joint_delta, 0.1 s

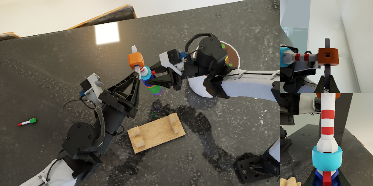R joints 25 101 46 54 -61 -6, 314 -36 220, 7 100 -1, 99 -6 10, 30. L joints -57 80 41 49 -11 -94, 265 0 331, 69 -70 18, -5 21 98, 10. Camera 5 8 844, 39 -2 -92, -24 -97 -8

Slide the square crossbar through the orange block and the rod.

R496500498502515510470 L510511505505511497490
